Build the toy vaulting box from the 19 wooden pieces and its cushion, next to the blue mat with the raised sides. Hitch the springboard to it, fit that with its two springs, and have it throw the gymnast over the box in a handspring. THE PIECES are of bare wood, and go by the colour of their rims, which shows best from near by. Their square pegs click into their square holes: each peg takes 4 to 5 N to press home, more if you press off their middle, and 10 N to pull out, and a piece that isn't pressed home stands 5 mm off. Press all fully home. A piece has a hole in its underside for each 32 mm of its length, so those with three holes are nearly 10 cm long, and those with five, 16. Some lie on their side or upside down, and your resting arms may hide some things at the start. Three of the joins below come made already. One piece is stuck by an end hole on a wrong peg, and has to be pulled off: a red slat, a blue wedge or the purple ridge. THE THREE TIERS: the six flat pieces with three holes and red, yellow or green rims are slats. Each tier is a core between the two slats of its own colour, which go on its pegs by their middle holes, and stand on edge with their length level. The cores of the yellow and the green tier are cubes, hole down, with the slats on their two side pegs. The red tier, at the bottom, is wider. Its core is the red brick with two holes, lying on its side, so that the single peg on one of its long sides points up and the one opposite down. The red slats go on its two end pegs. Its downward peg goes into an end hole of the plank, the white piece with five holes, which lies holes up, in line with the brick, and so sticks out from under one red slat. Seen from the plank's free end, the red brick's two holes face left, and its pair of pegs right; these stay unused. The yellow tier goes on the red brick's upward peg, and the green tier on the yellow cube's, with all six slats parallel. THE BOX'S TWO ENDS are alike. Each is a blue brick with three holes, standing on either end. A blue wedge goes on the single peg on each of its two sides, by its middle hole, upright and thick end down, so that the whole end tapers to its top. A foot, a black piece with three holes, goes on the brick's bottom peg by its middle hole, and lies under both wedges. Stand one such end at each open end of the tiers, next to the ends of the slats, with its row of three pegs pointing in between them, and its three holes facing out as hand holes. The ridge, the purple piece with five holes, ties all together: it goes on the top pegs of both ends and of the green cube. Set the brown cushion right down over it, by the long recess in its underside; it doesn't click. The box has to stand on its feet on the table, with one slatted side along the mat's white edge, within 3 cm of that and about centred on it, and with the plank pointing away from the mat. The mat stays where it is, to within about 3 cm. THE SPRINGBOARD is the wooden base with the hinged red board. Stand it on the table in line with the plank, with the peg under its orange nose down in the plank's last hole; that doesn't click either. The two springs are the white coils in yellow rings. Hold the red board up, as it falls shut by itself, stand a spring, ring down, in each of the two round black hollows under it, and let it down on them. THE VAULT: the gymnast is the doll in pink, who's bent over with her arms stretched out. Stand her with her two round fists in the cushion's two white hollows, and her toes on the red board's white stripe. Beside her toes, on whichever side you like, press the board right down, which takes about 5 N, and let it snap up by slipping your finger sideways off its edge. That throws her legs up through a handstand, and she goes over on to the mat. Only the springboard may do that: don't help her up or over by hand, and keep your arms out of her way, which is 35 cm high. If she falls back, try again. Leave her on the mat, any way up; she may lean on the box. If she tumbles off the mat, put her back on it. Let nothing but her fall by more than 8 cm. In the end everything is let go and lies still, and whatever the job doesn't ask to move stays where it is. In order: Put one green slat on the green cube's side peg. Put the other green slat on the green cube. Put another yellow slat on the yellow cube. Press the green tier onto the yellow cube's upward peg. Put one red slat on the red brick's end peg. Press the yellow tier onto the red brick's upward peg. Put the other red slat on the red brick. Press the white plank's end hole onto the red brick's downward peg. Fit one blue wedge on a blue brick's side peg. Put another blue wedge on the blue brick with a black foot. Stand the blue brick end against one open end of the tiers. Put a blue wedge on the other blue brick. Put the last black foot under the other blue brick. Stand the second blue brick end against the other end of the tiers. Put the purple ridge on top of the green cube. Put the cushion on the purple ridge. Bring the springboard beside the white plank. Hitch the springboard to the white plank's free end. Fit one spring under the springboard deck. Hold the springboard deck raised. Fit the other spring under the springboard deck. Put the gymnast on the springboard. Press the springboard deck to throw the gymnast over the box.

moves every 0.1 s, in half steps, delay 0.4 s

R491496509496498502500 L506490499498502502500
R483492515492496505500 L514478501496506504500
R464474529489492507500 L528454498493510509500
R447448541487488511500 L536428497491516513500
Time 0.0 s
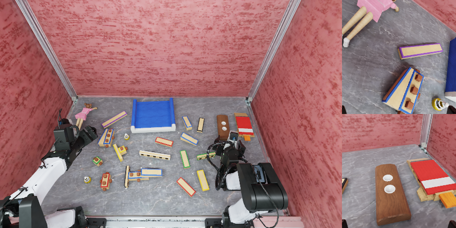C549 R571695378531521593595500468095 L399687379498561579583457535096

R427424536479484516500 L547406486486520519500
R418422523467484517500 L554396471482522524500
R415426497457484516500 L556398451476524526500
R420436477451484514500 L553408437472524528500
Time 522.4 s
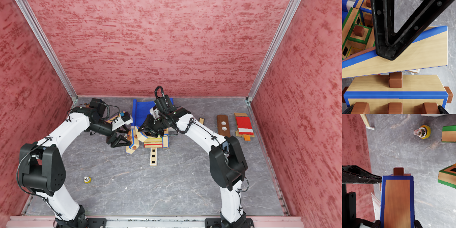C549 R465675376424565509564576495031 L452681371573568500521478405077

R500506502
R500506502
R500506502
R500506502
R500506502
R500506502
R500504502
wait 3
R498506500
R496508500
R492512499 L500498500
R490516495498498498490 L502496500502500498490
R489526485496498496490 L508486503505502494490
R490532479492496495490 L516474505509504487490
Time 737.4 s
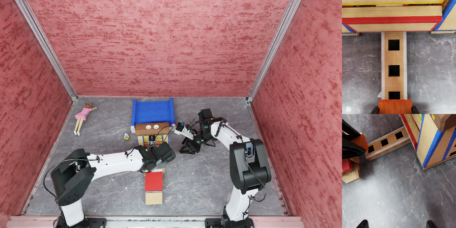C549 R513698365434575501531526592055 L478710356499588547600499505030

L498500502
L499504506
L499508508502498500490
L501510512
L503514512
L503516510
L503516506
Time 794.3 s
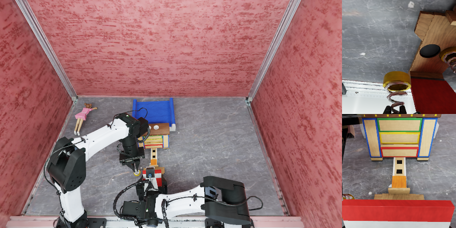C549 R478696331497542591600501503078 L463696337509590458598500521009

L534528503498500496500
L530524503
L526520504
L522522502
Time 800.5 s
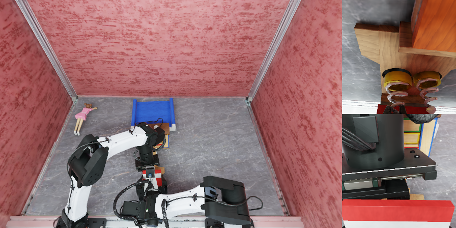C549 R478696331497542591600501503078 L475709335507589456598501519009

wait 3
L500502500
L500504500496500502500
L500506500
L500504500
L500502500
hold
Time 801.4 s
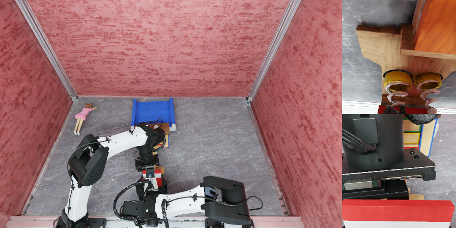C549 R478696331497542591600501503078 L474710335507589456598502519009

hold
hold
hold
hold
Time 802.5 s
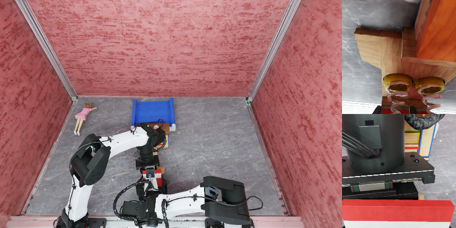C549 R478696331497542591600501503078 L474711335506589455598503519027

L494482504
L491470509
L485458509
L475444514
L467430515
L465414517504502496500
L463402517509504491500
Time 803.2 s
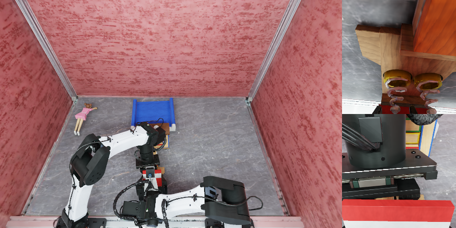C549 R478696331497542591600501503078 L474708336506589455598503519027

L463394517513504489500
L463388517519506482500
L463388517524508478500
L465402513524508478500
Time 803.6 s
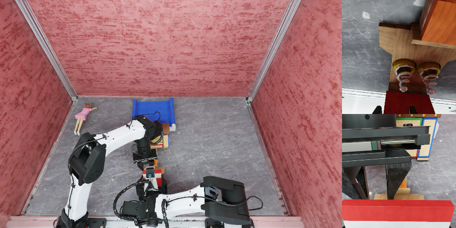C549 R478696331497542591600501503078 L471700340507589455598503521027

R500502504496500500500 L467406519532508475500
R501504506492500501500 L468408529540510473500
R501508510484500499500 L466422551546512474534
R497510512478500500500 L464434571550514478534
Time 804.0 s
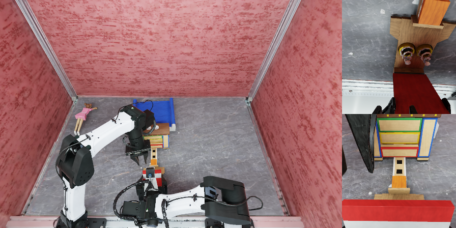C549 R478696331497542591600501503078 L466686343515592463598492520027

R497510512478500500500 L476454566543514482518
R497512512474500500500 L478468576541516488500
R497514514472498498500 L477474582543516490500
R497516516470498499500 L472474593545516492500
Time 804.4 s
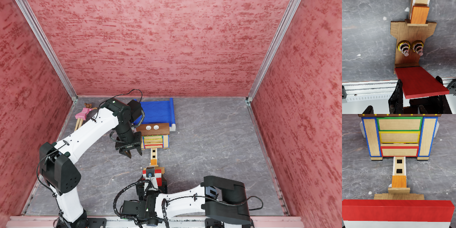C549 R478696332497545589600501503078 L460675348524594477597479515060

R497516514468498499500 L467484601546516496500
R497516514468498499500 L465488603544516500500
R497516514468498499500 L465494605542516502500
R499516512468498499500 L463502608539516505500
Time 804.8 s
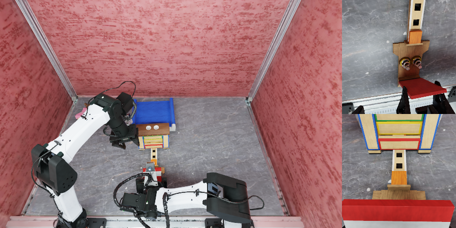C549 R478698334498555583600500502078 L456674358526596489596474508060

R497516512468498499500 L459504608539516507500
R497516512470498499500 L457504606537516507500
R497516510470500499500 L455502604537514509500
R495516510470498499500 L451500605537514511500
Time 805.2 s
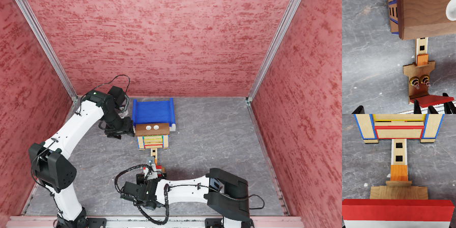C549 R478700337498568574600500502078 L449674370524597501597476500060

R495516510470498499500 L449498605537514511500
R495516508470498499500 L445498603537514513500
R497516508472498498500 L440498601535514515500
R495516508472498500500 L440496599535514515500
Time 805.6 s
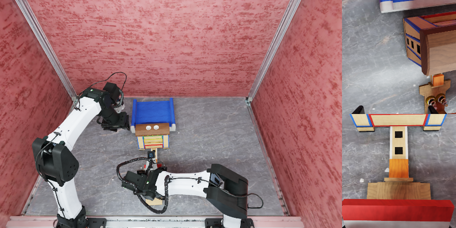C549 R478703339499578562600500502078 L441678382520598509598480493060

R497514506474498500500 L436496598534512517500
R497512506478498500500 L432494596534512517500
R496510504480500500500 L432494594534512517500
R496506504484500499500 L427492591534512519500
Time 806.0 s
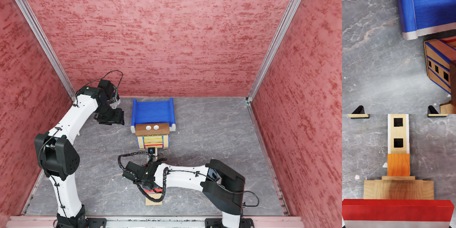C549 R478706340499586550600500502078 L432681393514597517598488488060

R494504504486500499500 L425492589532512521500
R496502504490500501500 L423490589532510521500
R496500502494500501500 L419490587532510521500
R496500502 L415490584530510524500
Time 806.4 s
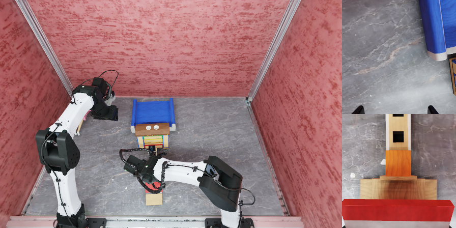C549 R478708341500591541600499502078 L422685402508597524599496484060

R496498502 L415488582530510524500
R496498502 L413486582528510526500
R496498502 L412486578528508526500
R494498504 L410486576528508526500
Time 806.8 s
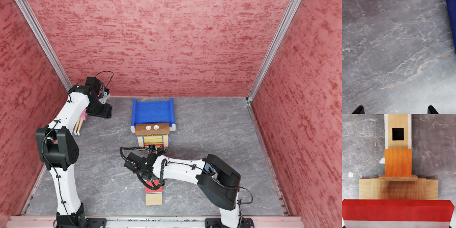C549 R478709341500592539600499502078 L410688410501596529598505481060

R494498504 L408490570526508526500
R494498503 L409490568526508526500
R496500502 L417488563524506526500
R496500502 L431484558524506522500
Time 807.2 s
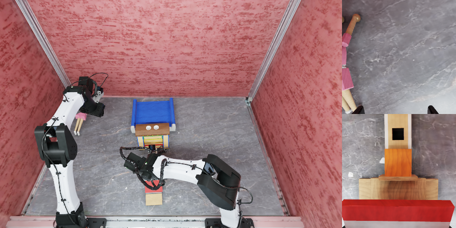C549 R478709341500592538600499502078 L398691417493594533596515478060

R496500504 L444482555524506520500
R496500502 L454480550524506518500
R496498502 L460482548521504516500
R496498502 L463486541519502514500
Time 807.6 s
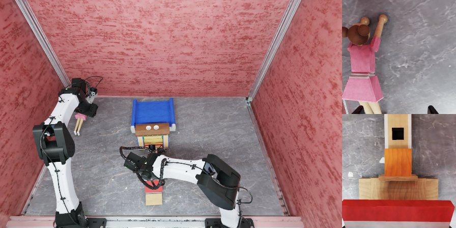C549 R478709341500593538600499502078 L386695421485592535594524477060

R496500504 L465492537517502511500
R496498504 L469490533517502511500
R496498502 L471492533517500509500
R496500502 L474496530517500509500
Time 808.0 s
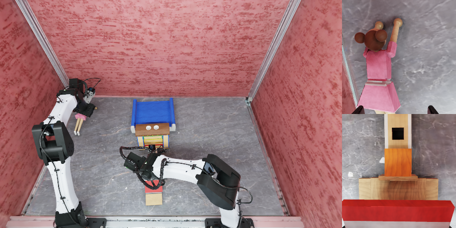C549 R478709341500593538600499502078 L382696424482590539593529476060

R496498502 L478498528515500509500
R496498504 L480496526515500509500
R496498504 L482488528515500507500
R496498502 L482484528515500507500
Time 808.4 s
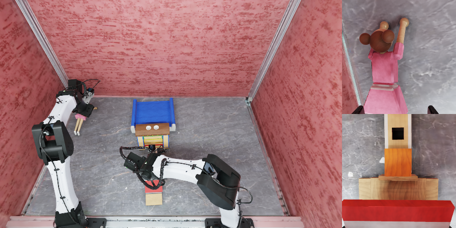C549 R478709341500593538600499502078 L380697425480590540592531476060

R496498502 L482482528515500507500
R496498502 L482482528515500507500
R496498504 L482480528517500507500
R496498504 L482480528517500507500
